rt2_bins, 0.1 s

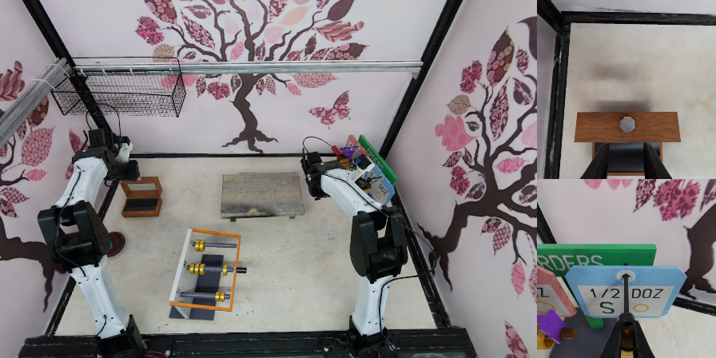R 409 -368 217, 27 -91 -30, -96 -28 1, 11. L 527 414 148, 52 1 -85, 1 -100 -1, 31. Camera -124 -51 889, 64 -2 -77, -2 -100 0

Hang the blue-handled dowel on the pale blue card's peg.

0 128 127 128 128 128 128 255 128 128 128 128 128 128 173
